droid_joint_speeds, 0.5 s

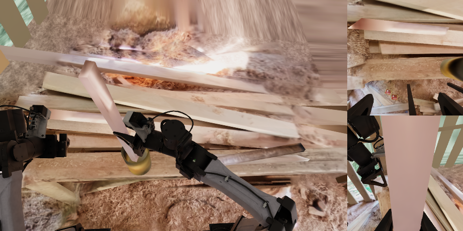R joints 49 90 82 3 -18 -3, 288 118 388, 38 92 -9, 92 -38 1, 34. L joints 12 76 99 -83 7 11, 279 341 315, 49 -1 -87, -2 -100 0, 92. Camera 8 5 979, 48 -7 -88, -4 -100 6

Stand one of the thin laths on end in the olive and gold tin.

[-0.05, 0.09, -0.40, 0.46, -0.05, 0.00, 1.00, 0.00, 0.00, 0.00, 0.00, 0.00, 0.00, 0.00]
